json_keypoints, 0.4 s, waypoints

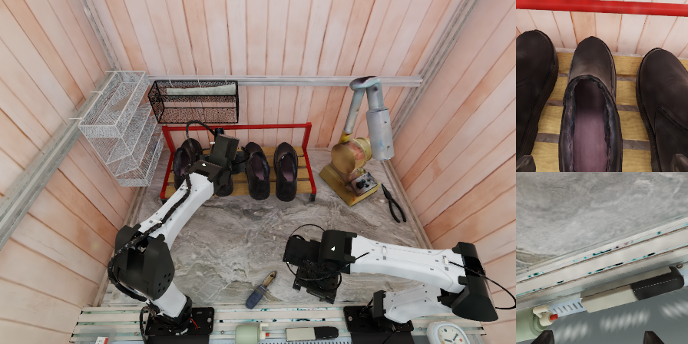R 47 -79 131, -16 7 -98, -37 -93 0, 60. L 446 183 252, 80 9 -60, 11 -99 1, 91. Camera -120 78 871, 64 -2 -77, -1 -100 1
{"right": {"points": [67.1, -87.6, 249.1, 62.3, -42.5, 131.0, 32.5, -116.4, 130.9]}, "left": {"points": [350.4, 172.7, 323.7, 452.4, 127.6, 252.4, 439.7, 238.3, 251.3]}}

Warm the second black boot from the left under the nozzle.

{"right": {"points": [66.9, -87.7, 249.1, 62.2, -42.7, 131.0, 32.3, -116.7, 131.0]}, "left": {"points": [346.5, 45.6, 319.8, 448.4, -1.8, 249.7, 438.5, 109.7, 249.4]}}
